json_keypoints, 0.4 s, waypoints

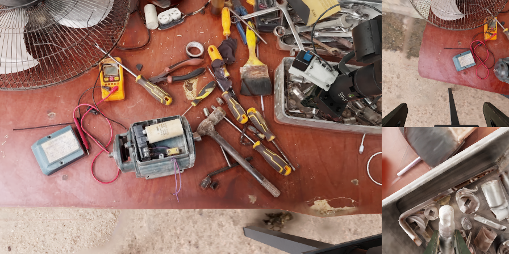R 368 -307 47, 20 18 -96, 70 -72 1, 18. L 272 358 306, 44 1 -90, 1 -100 0, 92. Camera 191 70 573, 28 -15 -95, -18 -98 10
{"right": {"points": [344.2, -327.9, 162.6, 354.9, -293.0, 46.7, 381.6, -320.5, 47.2]}, "left": {"points": [218.7, 357.6, 413.9, 272.4, 302.2, 306.3, 271.6, 414.4, 306.6]}}

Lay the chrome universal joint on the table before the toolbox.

{"right": {"points": [301.2, -320.8, 229.7, 322.6, -295.6, 113.6, 340.0, -313.6, 115.7]}}
